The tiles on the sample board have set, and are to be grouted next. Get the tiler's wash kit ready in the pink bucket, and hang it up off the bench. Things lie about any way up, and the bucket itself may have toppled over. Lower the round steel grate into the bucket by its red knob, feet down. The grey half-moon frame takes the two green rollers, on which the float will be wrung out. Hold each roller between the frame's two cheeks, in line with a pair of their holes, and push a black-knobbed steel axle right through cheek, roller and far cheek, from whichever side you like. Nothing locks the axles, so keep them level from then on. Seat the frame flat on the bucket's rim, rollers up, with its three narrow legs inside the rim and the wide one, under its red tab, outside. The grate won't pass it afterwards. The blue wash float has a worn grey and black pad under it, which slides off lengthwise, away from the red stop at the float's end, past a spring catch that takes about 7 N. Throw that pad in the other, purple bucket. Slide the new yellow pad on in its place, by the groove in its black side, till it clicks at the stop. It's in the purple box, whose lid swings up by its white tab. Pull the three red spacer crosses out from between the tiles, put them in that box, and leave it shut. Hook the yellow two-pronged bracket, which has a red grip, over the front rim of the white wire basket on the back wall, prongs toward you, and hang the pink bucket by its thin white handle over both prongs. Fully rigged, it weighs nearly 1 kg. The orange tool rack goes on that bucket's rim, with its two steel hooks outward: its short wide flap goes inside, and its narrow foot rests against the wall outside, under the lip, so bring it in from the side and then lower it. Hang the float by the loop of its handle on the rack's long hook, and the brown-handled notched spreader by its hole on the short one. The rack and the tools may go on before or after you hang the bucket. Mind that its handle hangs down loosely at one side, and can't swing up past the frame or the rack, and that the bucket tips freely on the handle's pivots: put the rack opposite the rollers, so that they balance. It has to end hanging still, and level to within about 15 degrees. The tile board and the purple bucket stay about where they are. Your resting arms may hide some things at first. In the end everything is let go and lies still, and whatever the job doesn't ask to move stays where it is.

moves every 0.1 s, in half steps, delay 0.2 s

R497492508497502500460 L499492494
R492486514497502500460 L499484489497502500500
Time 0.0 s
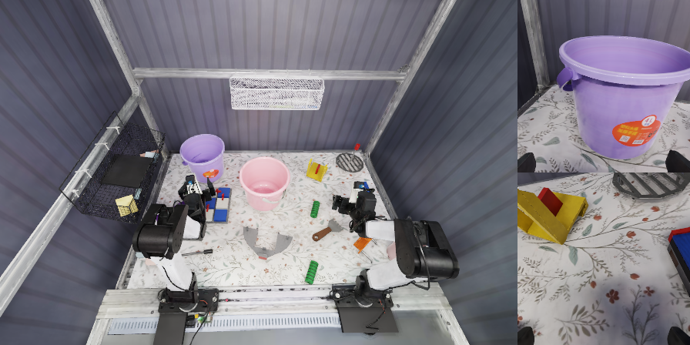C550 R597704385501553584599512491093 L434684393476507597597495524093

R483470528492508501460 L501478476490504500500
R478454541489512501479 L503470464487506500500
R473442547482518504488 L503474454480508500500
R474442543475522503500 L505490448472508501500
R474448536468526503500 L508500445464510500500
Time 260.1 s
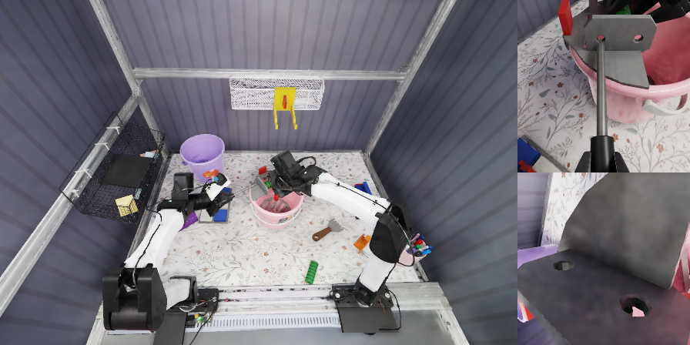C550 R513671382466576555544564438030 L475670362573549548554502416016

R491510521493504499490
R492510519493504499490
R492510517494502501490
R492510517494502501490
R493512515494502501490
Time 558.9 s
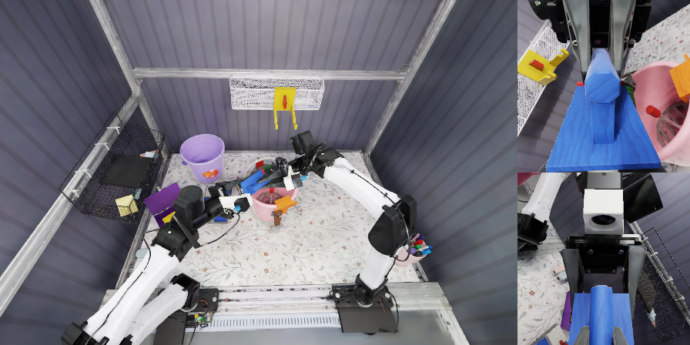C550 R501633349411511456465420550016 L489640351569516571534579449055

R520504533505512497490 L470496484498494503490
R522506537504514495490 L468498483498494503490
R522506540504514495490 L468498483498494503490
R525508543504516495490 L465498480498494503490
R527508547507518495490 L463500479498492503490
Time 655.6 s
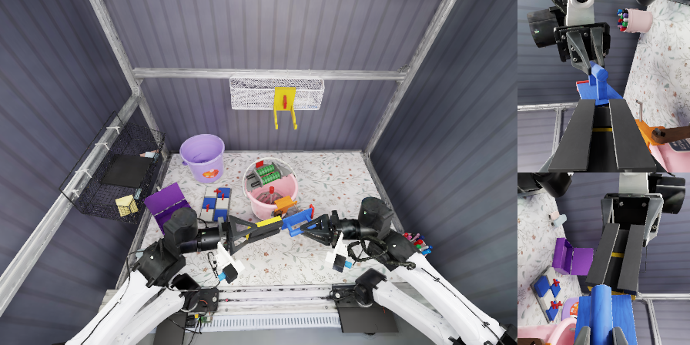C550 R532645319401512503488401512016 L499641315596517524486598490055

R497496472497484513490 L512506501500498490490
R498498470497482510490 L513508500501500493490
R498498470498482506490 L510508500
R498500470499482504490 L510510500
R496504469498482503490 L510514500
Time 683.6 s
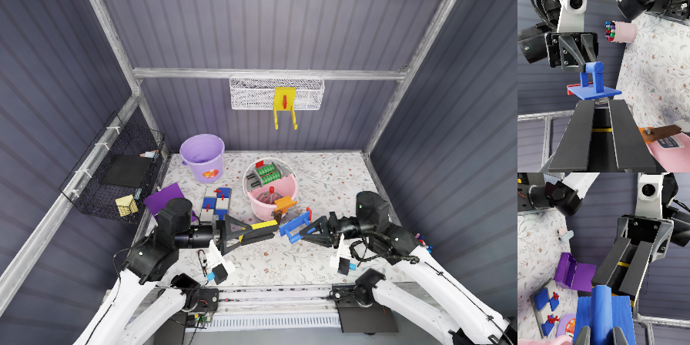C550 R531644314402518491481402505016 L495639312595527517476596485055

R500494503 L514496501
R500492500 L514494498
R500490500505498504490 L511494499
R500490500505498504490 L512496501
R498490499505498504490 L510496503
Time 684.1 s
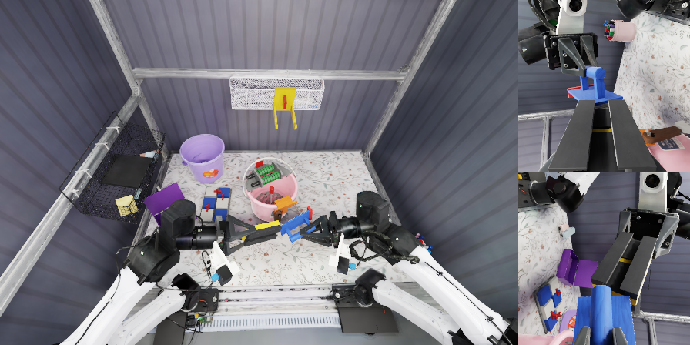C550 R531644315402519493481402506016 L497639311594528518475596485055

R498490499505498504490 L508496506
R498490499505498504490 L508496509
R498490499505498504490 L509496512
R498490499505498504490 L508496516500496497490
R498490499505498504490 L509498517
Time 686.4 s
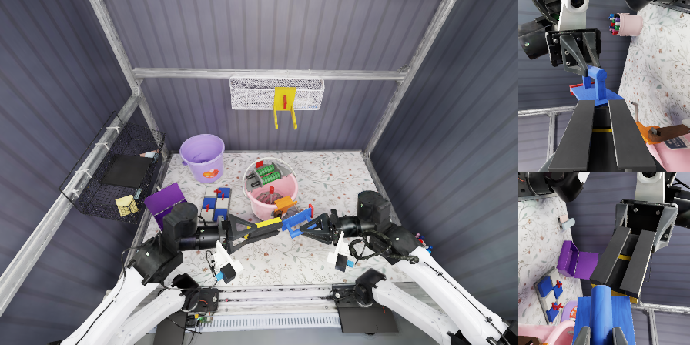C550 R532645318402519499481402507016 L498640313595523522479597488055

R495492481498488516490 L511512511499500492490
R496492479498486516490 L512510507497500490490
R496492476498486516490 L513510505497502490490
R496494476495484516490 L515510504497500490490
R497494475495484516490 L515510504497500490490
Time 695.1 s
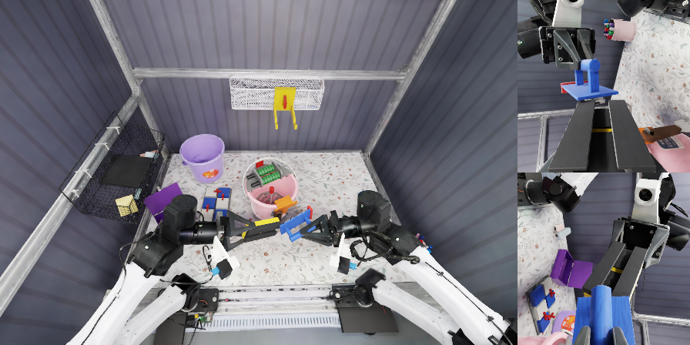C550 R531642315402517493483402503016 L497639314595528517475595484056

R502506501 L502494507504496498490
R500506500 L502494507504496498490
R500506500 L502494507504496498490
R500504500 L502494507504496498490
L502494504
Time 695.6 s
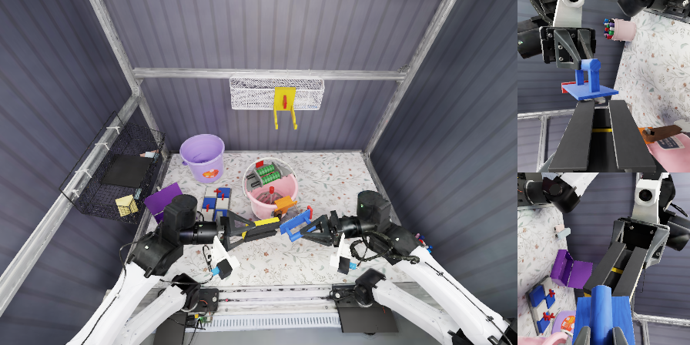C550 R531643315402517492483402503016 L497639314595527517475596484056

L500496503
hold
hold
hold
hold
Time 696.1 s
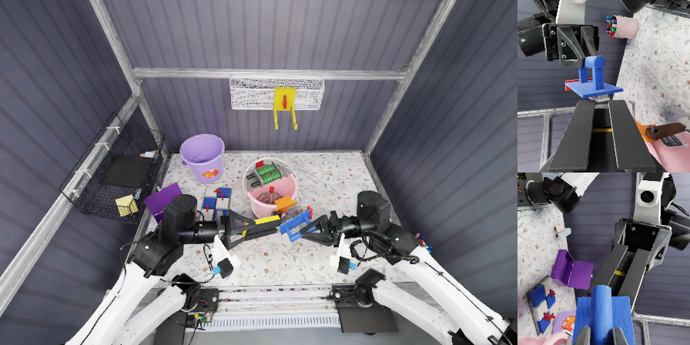C550 R531643315402517492483402503016 L497638315595526519476596485056

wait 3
L501500498
hold
L502502497
L502502497
L504502495
L505504494
R501500498 L505504494
L505504494
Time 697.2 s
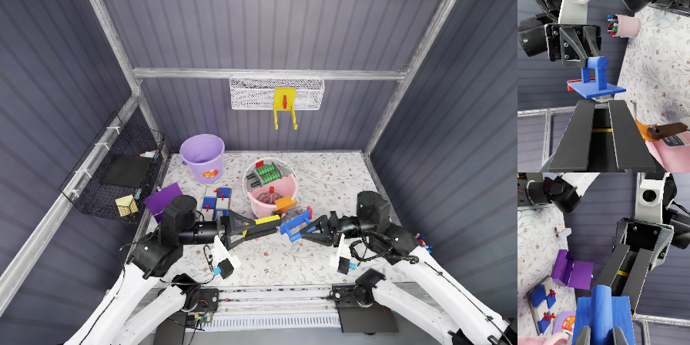C550 R531643315402517492483402503016 L497638315595526519476596485056

L504504495
L504506495
L504506495
L504506495
L504506495
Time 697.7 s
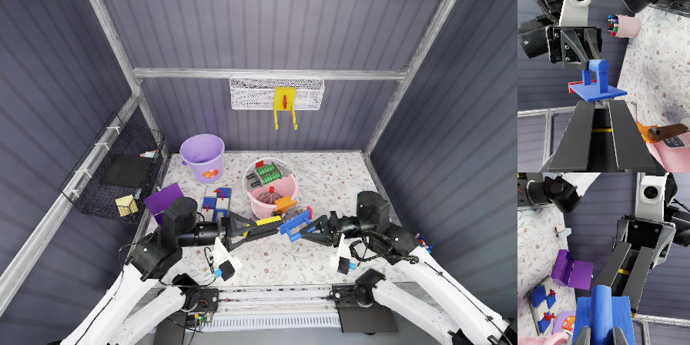C550 R531643315402517492483402503016 L498638314594526520477596486056

L502506497
L502506497
L502506497
L502506497
L502506497
L502506497
L502506497
L501504496
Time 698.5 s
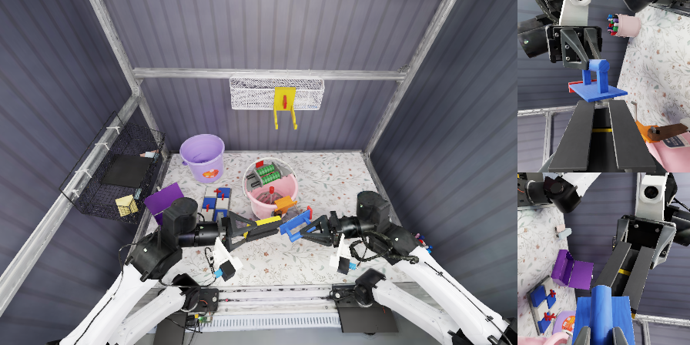C550 R531643315402517492482402503016 L498638314594526521477596485056

L501502496
L501500496
L501500496
L501500496
L501500496
L501500496
L501500496
L501500496
L501500496
L501500496
R500498500 L502500497
R500498503
R500496503 L503502500
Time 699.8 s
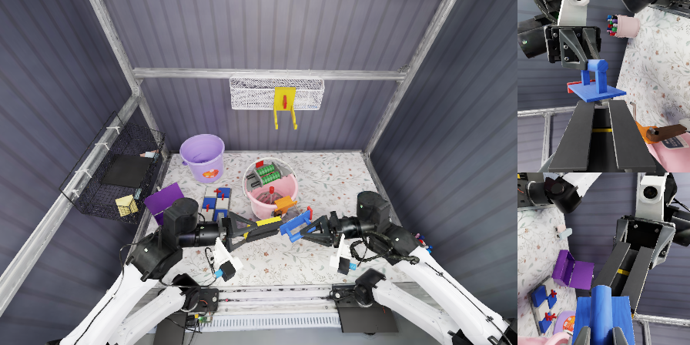C550 R531643314402517492482402503016 L498638314594526520476596485056

R500496503 L503504500
R500496503 L504506501
R499494504503500502490 L506506502
R501494506 L503508502
R501494506 L503510502
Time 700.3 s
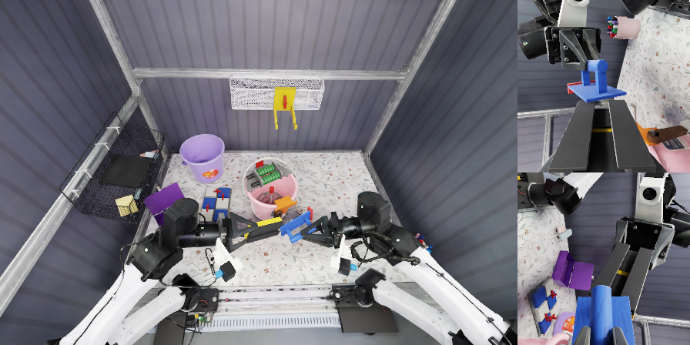C550 R531643314402517492482402503016 L499638313595526519476596486056

R499494507 L503512502
R501494506 L502514501
R499494507 L502512501
R499494507 L500512503
R499494507 L500510503
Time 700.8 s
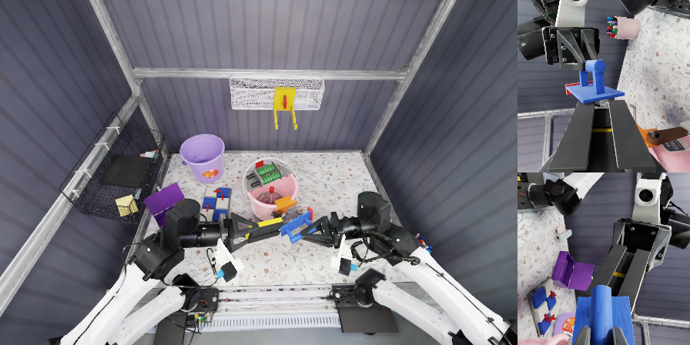C550 R532643314402517491483402503016 L499639314595526519477596486056

R499494507 L499510502
R499496507 L499506502
R499496507 L499506502
R498496506 L499506502
R498496506 L499506502
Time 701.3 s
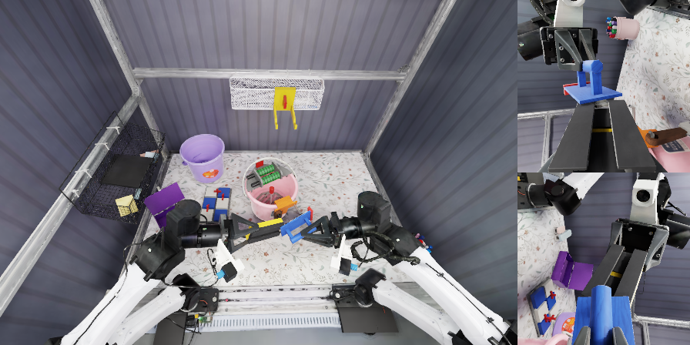C550 R532643314402517491483402503016 L499640314595526519477596486056

R498496506 L499508502
R499496504 L499508502
R498496506 L499508502
R498496506 L499508502
R499496504 L499508502
R499496504 L499506502
R499496504 L500506500
R499496504 L500506500
R499496504 L499506502
R499496504 L499506502
R499496504 L499506502
R499498504 L500506503
R499498504 L503506502497500500490
R499500504499500504490 L503506502498500499490
L505508504
R499502502498500506490 L503508502500500497490
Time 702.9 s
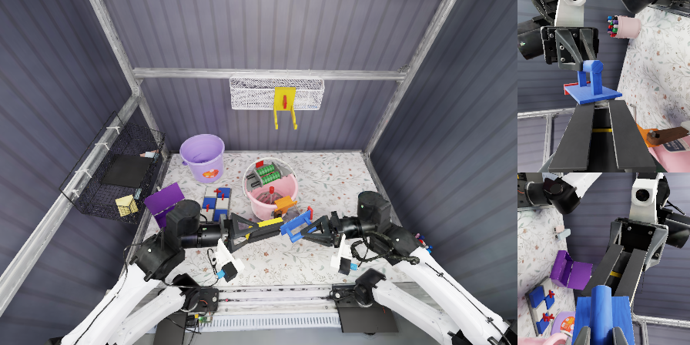C550 R532643314402517492483401502016 L499640314595525520477596487056

R498496499497500508490 L503504502502502494490
R500496497495500509490 L502504501502502491490
R501494496494500511490 L504500501503502490490
R502492494496498512490 L505498497504504488490
R502494494494498511490 L507496495504504488490
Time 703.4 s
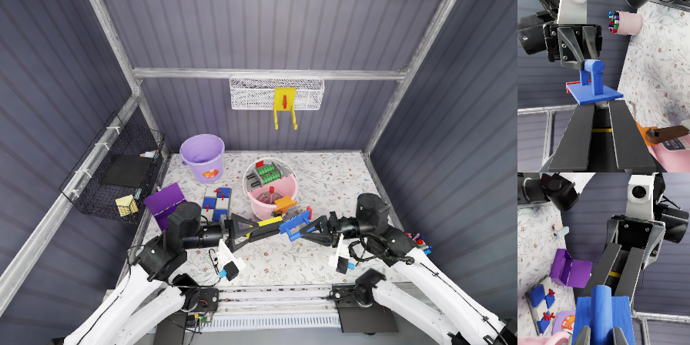C550 R531645316401514493486401504016 L499642315595523522480597487056

R502492494494498511490 L507494495505504487490
R502492494493498512490 L508492493504502488490
R501494493493498512490 L508492493504502488490
R501494493494498511490 L509492495504500488490
R502492494494498511490 L510492497504498488490
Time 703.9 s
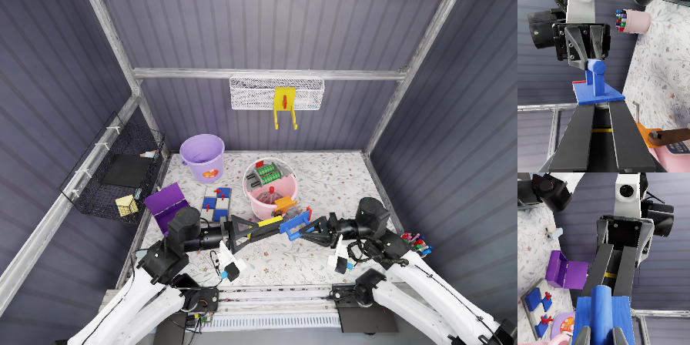C550 R531646316401508493492401507016 L500644316596517523485598488056

R501492496494498508490 L507494501504496488490
R501494496494500508490 L506494502503496492490
R501494496495500506490 L504494501502498494490
R501496496 L504494501
R501496496 L502494501
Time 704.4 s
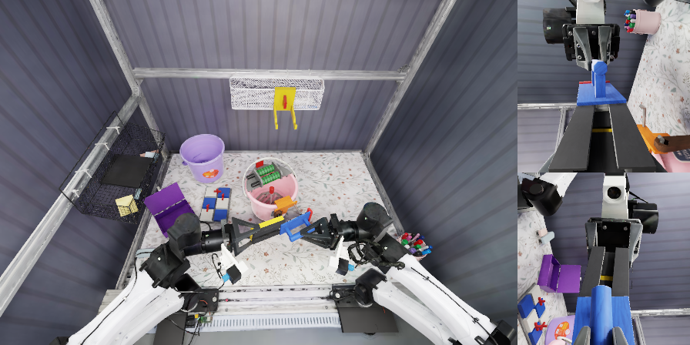C550 R531645315400502492498400508016 L501644315596511524491599490056

R501496496 L502494501
R501498496 L502496501
R501500496
hold
R501500496
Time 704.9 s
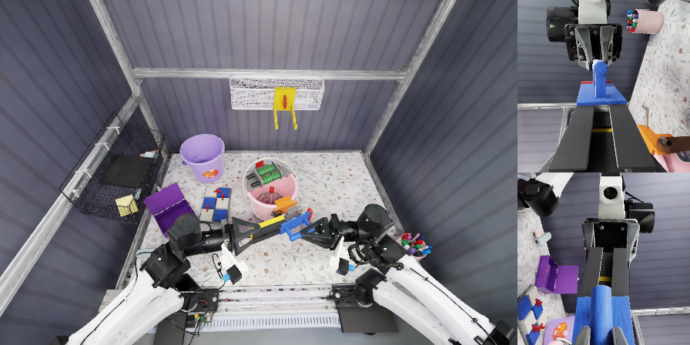C550 R531645315400500492499400508016 L501643315596510524492599491056

R501500496
hold
hold
hold
hold
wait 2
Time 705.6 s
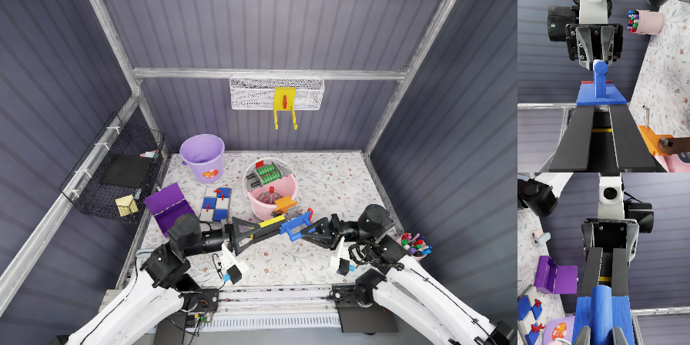C550 R532644315400500492500400508016 L502643315597510524493599491056

R498504499
R497502498494500498490 L502502501497498500490
R495502496491498498490 L502500501494498498490
R489498494484500498490 L503500502488498496490
R486494492477500497490 L504498501482498494490
R482488491471500498490 L507496501478496493490
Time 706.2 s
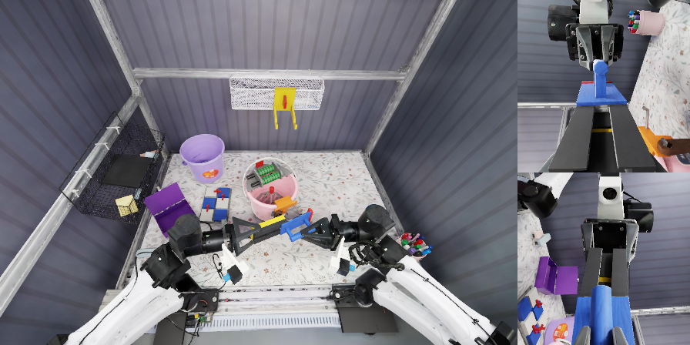C550 R531644315400500492499401510016 L502643315597509524493599489056

R480484490467502500490 L508492503473496492490
R481480492469502501490 L509490505476494491490
R481476495470504502490 L508488506479494491490
R484476495478502503490 L508488503483496492490
R484478495480500502490 L506488505486498492490
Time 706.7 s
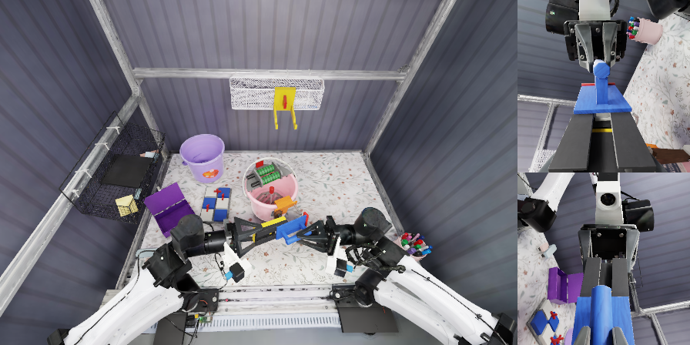C550 R528644312400500492498404527016 L503644315596511524496596473056

R485480496486500502490 L506488505489498494490
R485480496489500501490 L506488505492498494490
R487480495490500503490 L506486502494498495490
R486478492490498503490 L507486501495500493490
R488478493493498502490 L507486501497500495490
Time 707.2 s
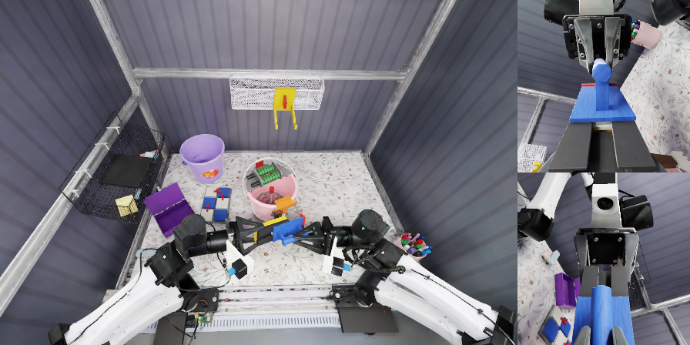C550 R526644311400499494498408538016 L504645315596512525498593463056

R488478493495498503490 L506486502497500495490
R489480494 L504486501
R491480495 L503484500
R494480495 L503484500
R495480496 L503484500
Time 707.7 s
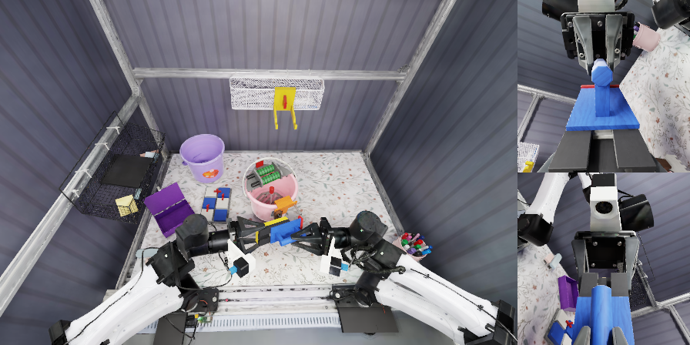C550 R524643310400499494498410543016 L505645315596513525499591459056

R495480496 L503484500
R495480496 L503484500504500495490
R495480496 L503482500504500495490
R497480498 L503484500504500495490
R497480498 L500484500504500495490
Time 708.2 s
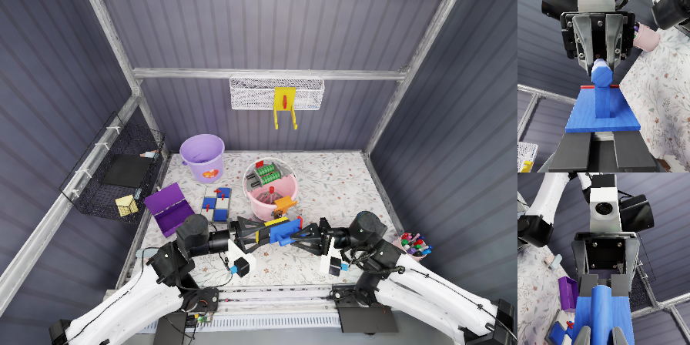C550 R524643310400499494498410544016 L505645315596513525499591458056

R497482498 L500484500504500495490
R497484498 L501486498
R497484498 L501486498
R497484498 L500486500
R498484499 L500486500
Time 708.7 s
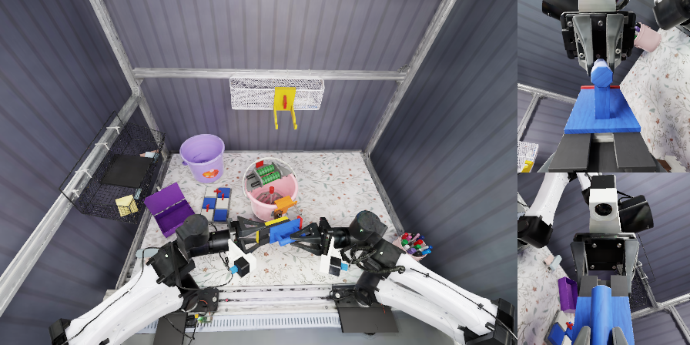C550 R524643310400499494498410544016 L505645315596512525499591458056

R498484499 L500486500
R498486499 L500486500
R498488499 L500488500
R498490499 L500488500
R500488497 L500488500
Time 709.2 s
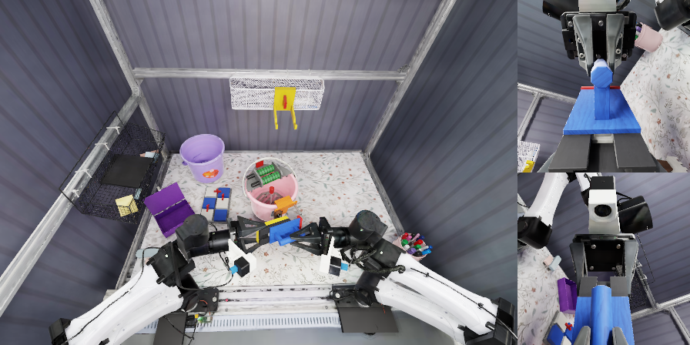C550 R523642310400498494499410544016 L506645315596512525500591458056

R500488497 L500490500
R498488499 L500488500
R500490497 L500490497
R501490498 L498490499
R500490497 L498490499
R500490497 L498490499
R501490498 L498490499
R500490497500498503490 L501490498
R498490496 L501490498
R497490495499498502490 L501492498500502497490
R495490493497498500490 L504494498
R493490492494498501490 L504494498496502499490
R491490493494498501490 L506496499494500498490
R491492493492498501490 L506498499493500499490
R491490493492498501490 L506498499493500499490
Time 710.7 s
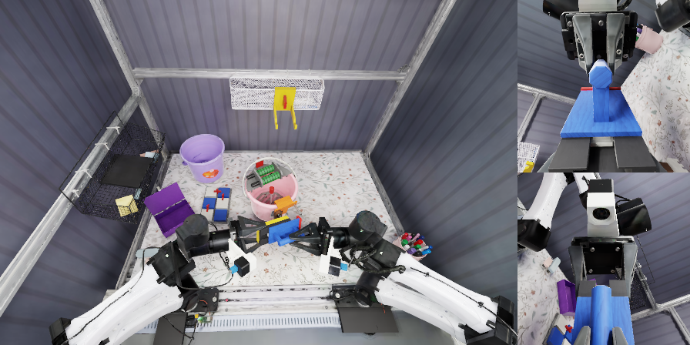C550 R523642309400498493499411545016 L506645315596511525500590457056

R491490493493498502490 L506498499494500498490
R491488493493498502490 L506496499494500498490
R491488493493500502490 L506496499
R491488493493500502490 L508496499496500499490
R491488493 L508496499496500499490
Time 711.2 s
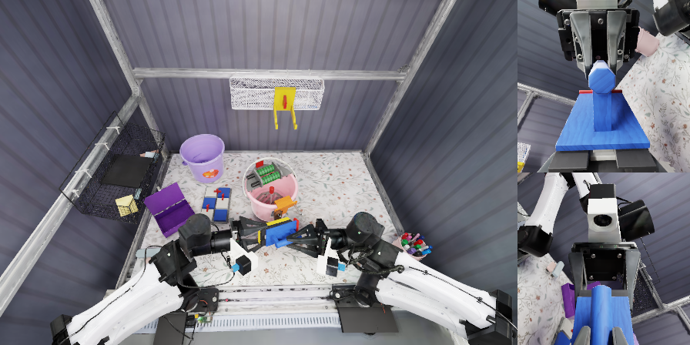C550 R521642308400498493498413550016 L507646315596513524500588452056

R491488493496498502490 L507494501
R491486493496498502490 L506494499496498499490
R491486493 L504494501
R492488491496498502490 L506494499
R492490491 L506496499
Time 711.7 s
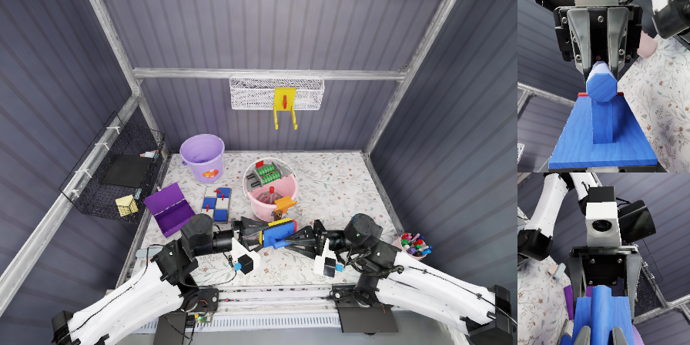C550 R519641307400498494498415553016 L508646315596514524500586450056

R492490491 L506498499
R493492492 L506498499
R493490492 L507498501
R493492492 L507498501
R493492492 L507498501
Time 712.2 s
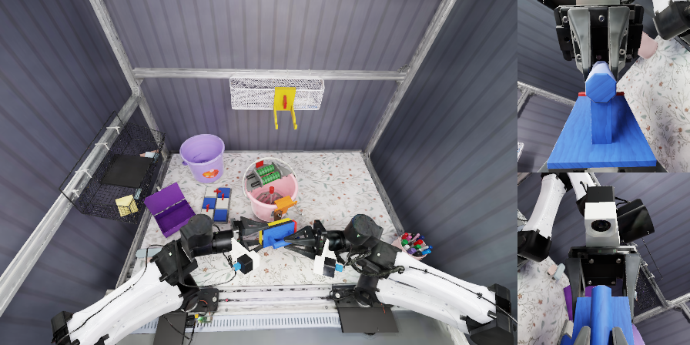C550 R519641307400498494499416554016 L508646315596513524501586449056

R493492492 L507498501
R493492492 L507498501
R493492492 L507498501
R493492492 L507498501
R493492492 L507498501
R493492492 L507498501
R493492492 L507498501
R493492492 L507498501
R494492495 L506498502
R495492496 L505496504
R498492499502498501490 L502496504
R499492502 L501494506503498500490
R502492504503498502490 L501492506506498499490
R503492505506498502490 L498492506506498499490
R505492504506498502490 L498490506508498499490
R505492504506498502490 L498490506508498499490
R503490502506498502490 L496490505508498499490
R503490502506500502490 L496490505507498498490
R503490502506500502490 L496490505507498498490
R503490502506500502490 L498490503506498499490
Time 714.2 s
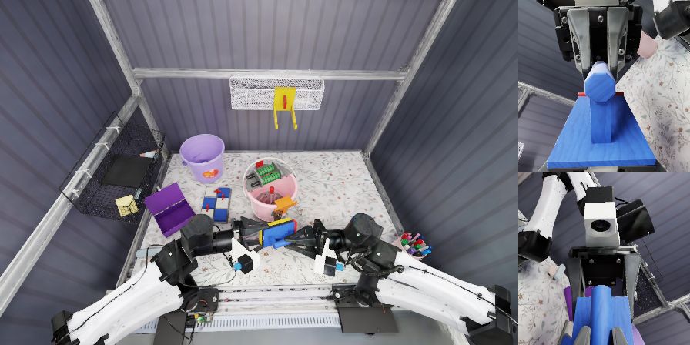C550 R519641307400498494498416554016 L508646315596513524501586449056

R502492501506500502490 L498490503506500499490
R502490501506500502490 L498490503506498499490
R503490502506500502490 L496490505506498499490
R503492502506500502490 L498490503506500499490
R503490502506500502490 L496490505506498499490
R503490502506500502490 L498490503506500499490
R502490501506500502490 L498490503506500499490
R502490501506500502490 L498490503506500499490
R503490502506500502490 L498490503506498499490
R503492502506500502490 L498490503506498499521
R503492502506500502490 L498490503506498499521
R503492502506500502490 L498490503506498499518
R503490502506500502490 L498490503506498499500
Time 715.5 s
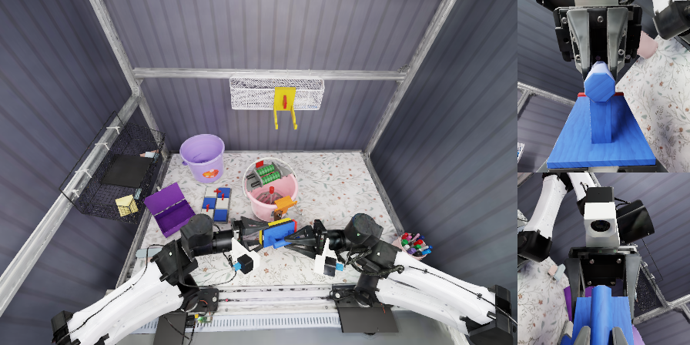C550 R519641307400498494498416553016 L508646315596513523500586449066

R502490501506500502490 L498490503
R503490500 L496490505
R501492498 L496490505
R501492498 L496490505
R501492498 L496490505
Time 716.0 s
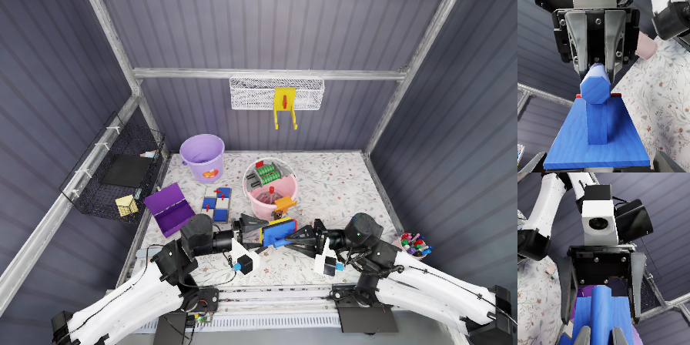C550 R519641308400498494499415553016 L508646315596513523500587450075

R501492498 L496490505
R501492498 L496490505
R501492498 L496492505
R501494498 L498494506
L498498506
L498498506
L498498506
L498498506
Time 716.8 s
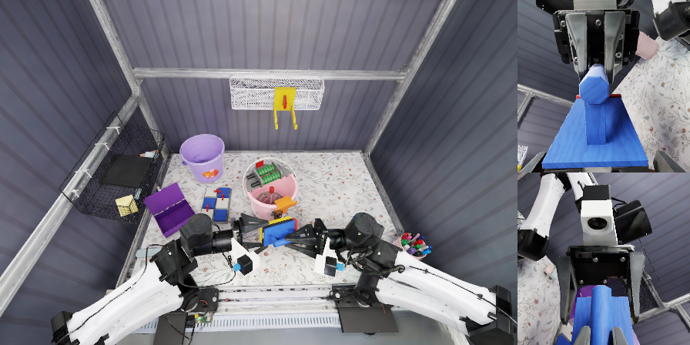C550 R519640308400497494500414551016 L508645315597512523500587451075

L498498506
L498500503
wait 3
L494500501
L488500499
L475498496
L465498490
L455500483
L450504473496508505500
L454510471495510506500
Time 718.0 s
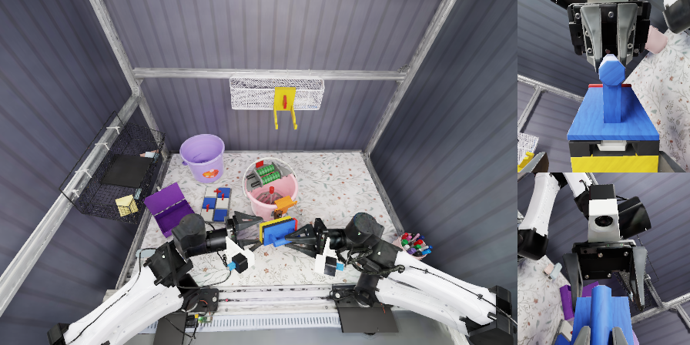C550 R519640308400497494500414551016 L503642316595510528504589454075

L460514466492512507500
L474520465491514505500
L485522468491516505500
R498502499496498499490 L494520472491514505500
R496504499492498497490 L499518479492512504500
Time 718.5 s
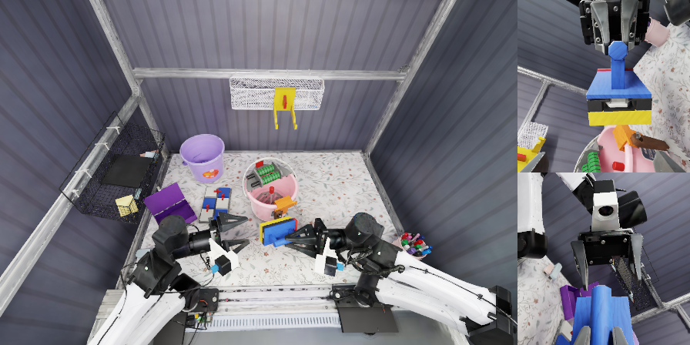C550 R519640308400497494500414551016 L493641314595510530505589455075

R498524506480498490490 L502512481493510502500
R500542510471498482490 L501510486493508502500
R510568516462498478490 L501510488493506502500
R516586515457496474490 L500510490493506502500
R518586509460496476490 L502510491493506502500
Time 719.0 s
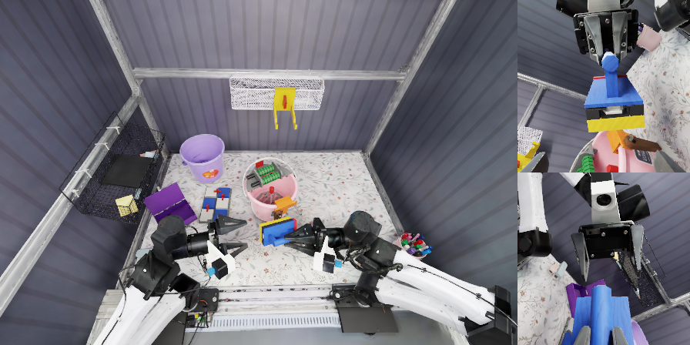C550 R519642310400501494496417556016 L493642313596511527503589454075

R519602505457492474490 L502510491493506502500
R523606503455492473490 L502510491493506502500
R523598503460492476490 L502510491493504502500
R524598501457492474490 L502510494493504502500
R527602501454490474490 L502510494493504502500
